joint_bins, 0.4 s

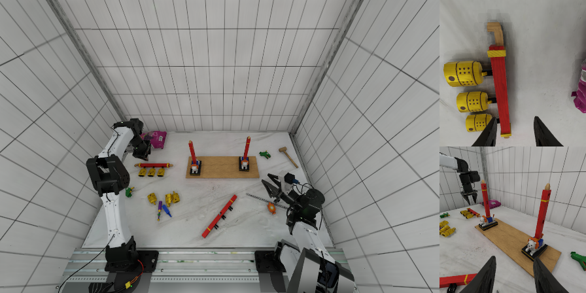R joints -27 60 11 46 -69 -3, 276 -264 187, 74 67 -3, 67 -74 0, 41. L joints 8 137 130 -78 2 -81, 479 359 78, 7 -2 -100, 100 -3 7, 43. Camera -47 -62 794, 64 1 -77, 0 -100 -1

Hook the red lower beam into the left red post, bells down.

128 128 128 128 128 128 115 128 127 127 129 127 128 115
